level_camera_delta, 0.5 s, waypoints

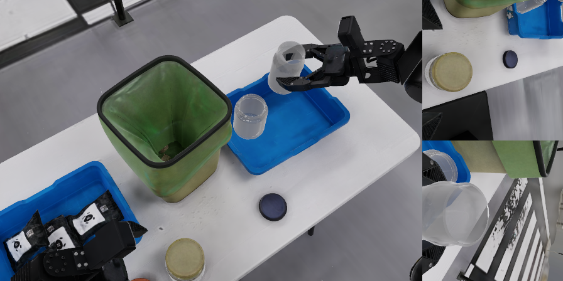R 173 768 617, -83 47 30, 28 -11 95, 71. L -99 783 168, 61 74 28, 41 0 -91, 108. Camera 953, 0 88 48, 100 0 0

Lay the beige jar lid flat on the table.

R517604474488503502459 L500501499500500500499
